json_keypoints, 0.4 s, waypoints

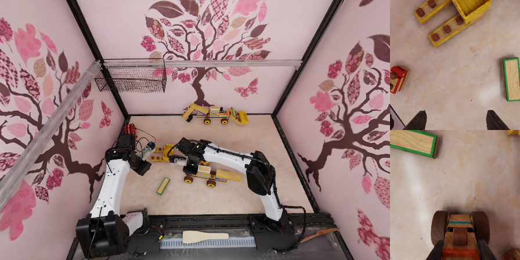R 251 94 91, 5 27 -96, 98 -18 0, 31. L 250 317 160, 34 -6 -94, -58 -80 -16, 58. Camera -123 63 887, 63 -1 -77, -2 -100 0
{"right": {"points": [244.5, 60.9, 206.6, 225.5, 98.4, 91.4, 275.7, 89.0, 91.4]}, "left": {"points": [209.1, 323.4, 273.1, 226.9, 285.7, 154.0, 272.4, 347.8, 166.8]}}

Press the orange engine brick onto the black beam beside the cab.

{"right": {"points": [242.9, 59.8, 183.9, 225.5, 87.2, 66.9, 262.2, 80.4, 65.8]}, "left": {"points": [209.2, 323.4, 273.2, 226.8, 285.2, 154.1, 273.0, 348.3, 167.0]}}
